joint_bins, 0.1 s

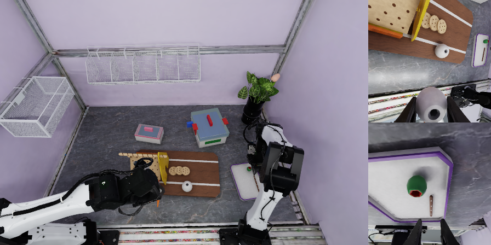R joints -17 110 79 -78 7 -20, 257 -405 49, -34 -2 -94, 6 -100 0, 24. L joints -69 68 61 -51 -10 -79, 130 36 176, 33 -42 -84, 12 -87 48, 37. Camera -118 -63 881, 64 -1 -77, -2 -100 -1

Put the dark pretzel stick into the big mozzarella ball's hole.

128 129 126 130 127 127 51 128 128 128 128 128 128 0
